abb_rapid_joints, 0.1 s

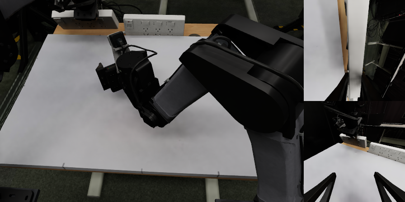R joints 50 116 50 53 20 3, 373 52 99, 85 48 -22, 50 -87 1, 91. L joints -17 142 134 -51 -11 -106, 588 167 99, 54 5 -84, 84 1 55, 29. Camera -76 -89 552, 57 6 -82, 6 -100 -4
T_ROB_R: MoveAbsJ [50.4,116.2,50.4,53.2,19.7,3.4], vmax, fine, tool0;
T_ROB_R: g_MoveTo 91.1;
T_ROB_L: MoveAbsJ [-16.7,141.8,134.1,-50.7,-11.3,-105.9], vmax, fine, tool0;
T_ROB_L: g_MoveTo 28.9;

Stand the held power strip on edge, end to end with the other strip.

T_ROB_R: g_MoveTo 92.0;
T_ROB_L: MoveAbsJ [-18.6,141.3,133.5,-53.0,-15.5,-108.5], vmax, fine, tool0;
T_ROB_L: g_MoveTo 0.0;
